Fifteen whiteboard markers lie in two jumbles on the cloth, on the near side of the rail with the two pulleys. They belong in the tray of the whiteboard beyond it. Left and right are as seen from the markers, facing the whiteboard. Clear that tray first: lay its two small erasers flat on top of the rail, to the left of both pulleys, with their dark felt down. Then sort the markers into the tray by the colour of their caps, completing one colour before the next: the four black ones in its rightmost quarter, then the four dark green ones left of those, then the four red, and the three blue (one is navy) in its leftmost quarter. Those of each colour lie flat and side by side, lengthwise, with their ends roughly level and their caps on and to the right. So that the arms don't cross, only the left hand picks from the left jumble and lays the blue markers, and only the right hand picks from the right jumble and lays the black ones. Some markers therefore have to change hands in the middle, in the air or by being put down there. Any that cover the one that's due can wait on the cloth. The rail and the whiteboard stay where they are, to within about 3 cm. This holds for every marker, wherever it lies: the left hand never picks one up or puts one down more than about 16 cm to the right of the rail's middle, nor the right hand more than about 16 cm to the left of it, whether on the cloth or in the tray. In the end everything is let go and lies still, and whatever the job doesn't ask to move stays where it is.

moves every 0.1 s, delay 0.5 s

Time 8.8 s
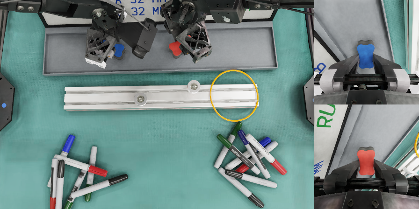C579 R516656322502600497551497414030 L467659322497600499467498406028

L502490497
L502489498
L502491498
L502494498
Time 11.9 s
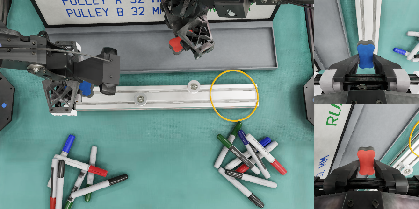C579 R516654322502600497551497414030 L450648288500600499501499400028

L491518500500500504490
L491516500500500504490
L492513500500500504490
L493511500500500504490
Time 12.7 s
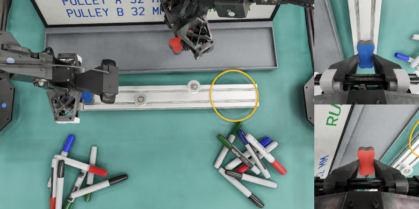C579 R516654322502600497551497414030 L449657287500600499502499400028

L497501500500501502520
L497498500
L498488501
L498481501
L502479488500498502500
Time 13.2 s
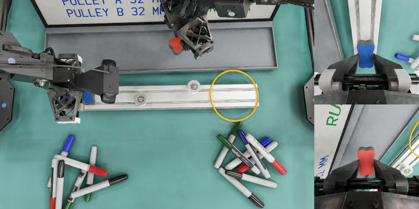C579 R516654322502600497551497414030 L449657287500600499502499400047

L505480476500495504500
L506485473500496504500
R489493493500504500490 L507490470500497504495
R479486484500508500490 L508494466500496504495
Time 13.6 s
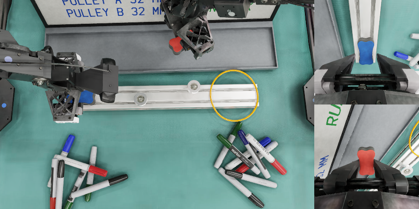C579 R516654322502600497551497414030 L448653287500600499502499400051

R472483479500508500490 L509497464500496505500
R469490474499507499490 L508502466500496506500
R468496474499508499490 L507505470500496505500
R466499474500508499490 L507505471500496505500
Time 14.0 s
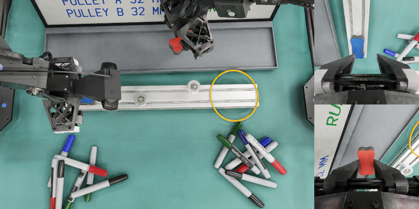C579 R514652321501600497548497412030 L452645278498600499509500400048

R475502480500505499490 L505506480500498504500
R475503480500505499490 L504506482500498504500
R472504479499507499490 L505507481500497504500
R468505476499508499490 L505507479500497504500
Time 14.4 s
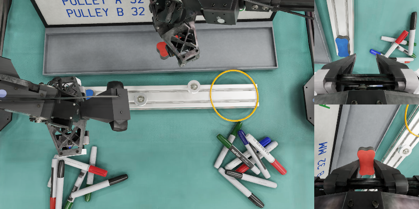C579 R505647313501600498539497408029 L455644267495600499514500401046

R475505479499505499490 L503506483500499503500
R475505478500505499490 L502506486501499503500
R472505478500507499490 L504506486501498504500
R467505475500508499490 L504507483500498504500
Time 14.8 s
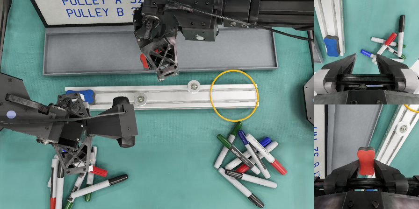C579 R495646305501600498530498405029 L458644259493600498519499402046

R475504479499505499490 L502507487500498503500
R478513481500506499490 L502507488500499503500
R477521481500508499490 L503507488501498503500
R475526479500509498490 L503507486501498503500
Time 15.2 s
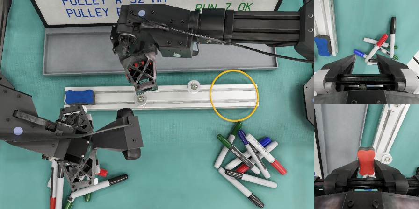C579 R487646299501600498523498403029 L459644254492600498521499402046

R483533482499506497490 L503507483501498503500
R491538488500504497490 L504507482500498503500
R497534495500502498490 L503508483500498504500
R499527499 L503508485501498504500
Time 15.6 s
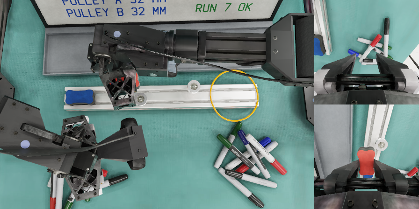C579 R478649292501600498514498401029 L460644249490599497524499403046

R500520500 L502509488501498503500
R502517500 L501511489
R502515500 L500512491500499503500
R503516500 L501512493
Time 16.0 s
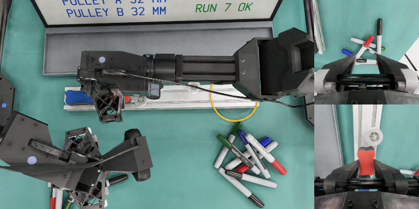C579 R474660287504600498508498400029 L462644243489599496526499404046

R503515500 L501512494
R503515500 L500512495501499502500
R501509500499501499490 L500510494
R500505500 L500510494501499502500
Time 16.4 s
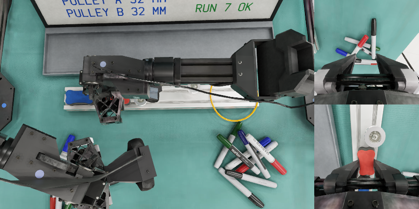C579 R473662287502600498508498400029 L463646238487599495529499404046

R500503500499501500524 L501510494
R500502500500501500524 L500511495500499502500
R500498500500500500520 L501512493500498502500
R500494501 L500513491500498503500
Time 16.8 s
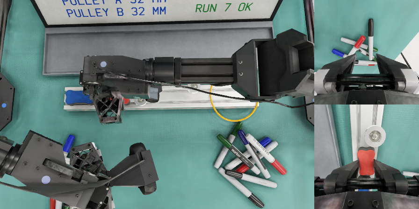C579 R473662287502600498508498400029 L463648236487599495530500405046

R500484501 L500511493
R499477501 L499509497
R499481501 L499507500
R498482501 L499506501
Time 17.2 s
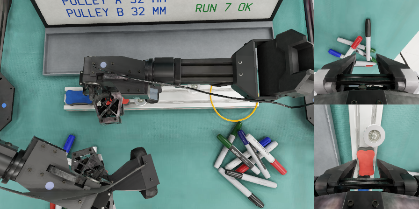C579 R472663287502600498507498400052 L464649234486599495531499405046

R498482501500500502500 L499506501
R499484500 L499506501
R499487500 L499505501
R499484500500500502500 L500503501
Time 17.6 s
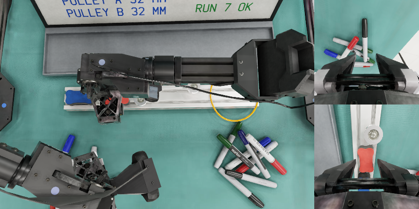C579 R473657287503600498507498400052 L464650232485599494532499405046

R498483501500500503500
R498482501500500503500
R498481501499500503500
R499483501
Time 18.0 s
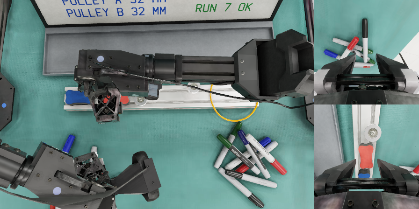C579 R473654287503600498507498400052 L464652232484599495532500405046

R498484500500500503500
R498486501
R498488501
R498490501
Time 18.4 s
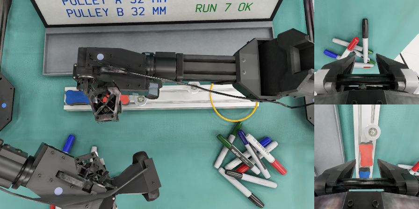C579 R473653287502600498507498400052 L464652233484599495532500405046

R498490501
R499491500
R499494500
R499496500
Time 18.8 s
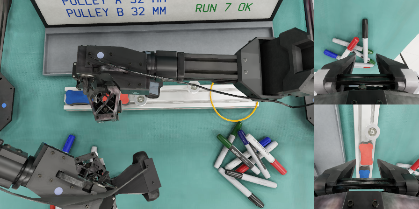C579 R473651287501600498507498400052 L464652233484599495532500405046

hold
hold
hold
hold
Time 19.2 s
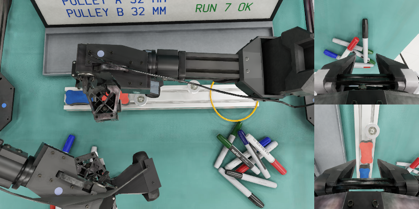C579 R472649287500600498507498400052 L464652233484599495532500405046

L494514500501500500482
L488528502502500501482
L486528502502500502489
L488524501
L490521501
L492519501
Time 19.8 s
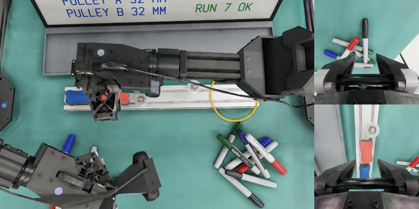C579 R472649287499600498507498400052 L464654232484599495532500405035

L492516501
L493513501
L492511500
L493508501
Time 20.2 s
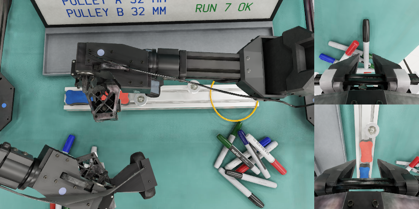C579 R472649287499600498507498400052 L462661233484599496532501405029

L493506500
L496503500
L498501499500501500500
L499499499499501500471
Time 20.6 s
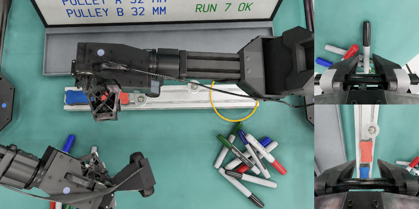C579 R472649287499600498507498400052 L461665233484599496533501405029

L500498498499501499471
L500498499499501499484
L500498499500501499488
L500494500500501500488
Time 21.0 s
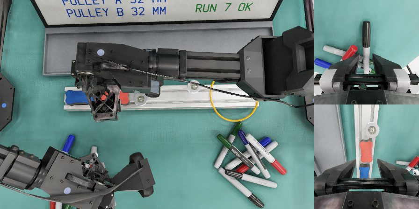C579 R472649287499600498507498400052 L461665232484599496533501405022

L500490500500501500488
L502479500501500496490
L505470501502500492490
L506460500503501487490
